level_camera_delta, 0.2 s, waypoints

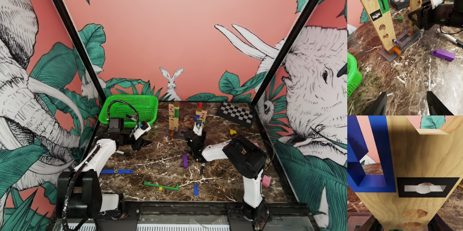R 154 771 545, 26 25 93, 96 0 -27, 58. L -133 712 436, 71 58 39, 46 4 -89, 55. Camera 879, 1 77 64, 100 -1 0

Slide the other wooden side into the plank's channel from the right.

R499501500499501500498 L500500500500500500501
